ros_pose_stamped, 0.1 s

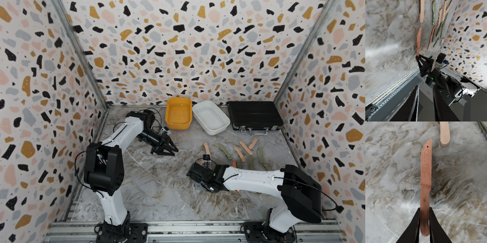R 202 -45 52, 41 5 -91, -2 -100 -6, 17. L 281 94 186, -26 -81 -53, 20 -58 79, 27. Camera -126 67 871, 65 -1 -76, -1 -100 1
right_pose: {position: {x: 0.2017, y: -0.0446, z: 0.0518}, orientation: {x: -0.978, y: 0.014, z: -0.207, w: 0.026}}
right_gripper: {position: 0.0168}
left_pose: {position: {x: 0.2810, y: 0.0939, z: 0.1857}, orientation: {x: 0.875, y: 0.029, z: -0.162, w: 0.456}}
left_gripper: {position: 0.0271}

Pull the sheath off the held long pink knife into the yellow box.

right_pose: {position: {x: 0.2139, y: -0.0459, z: 0.0694}, orientation: {x: -0.965, y: -0.173, z: -0.177, w: 0.090}}
right_gripper: {position: 0.0000}
left_gripper: {position: 0.0262}
